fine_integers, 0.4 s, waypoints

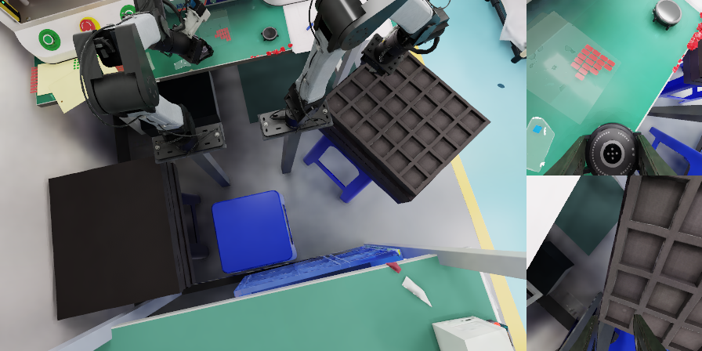R 114 -409 13, 26 11 -96, -71 -66 -27, 33. L 256 57 51, 26 -55 -79, -78 -60 16, 45. Camera -314 -27 799, 21 -1 -98, -21 -98 -4
11400,-40916,1342,-26679,11814,-2824,3271,25581,5739,5072,23974,-10965,6872,4538

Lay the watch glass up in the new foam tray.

14610,-35466,3342,-25834,10721,-3890,4132,25805,4873,6272,23917,-8634,6035,3534
